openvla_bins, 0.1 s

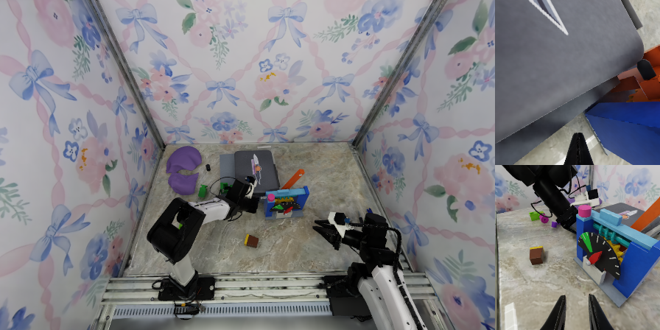R 262 226 768, -84 -21 50, 49 -68 54, 23. L 39 173 935, 55 13 83, 82 8 -56, 0. Camera 900, 0 -62 -78

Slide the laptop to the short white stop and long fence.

128 128 128 128 128 128 63 128 128 128 128 128 128 0
